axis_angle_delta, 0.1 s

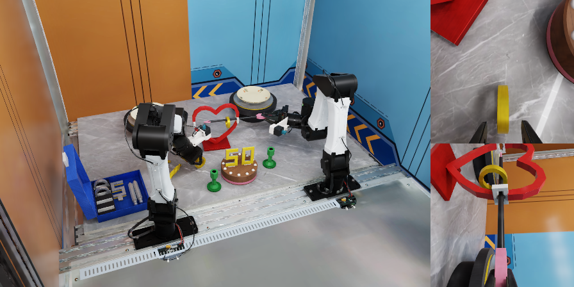R 349 -192 118, 61 79 -3, 7 -2 100, 10. L 259 124 45, 20 -45 -87, -91 -41 1, 34. Camera -760 404 920, 75 -26 -60, -33 -94 0

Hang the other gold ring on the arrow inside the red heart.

right position: 0.0 0.0 0.0; gripper: 0.0
left position: 0.5 -0.5 0.2; rotation: -0.41 -0.76 -0.50 1.0
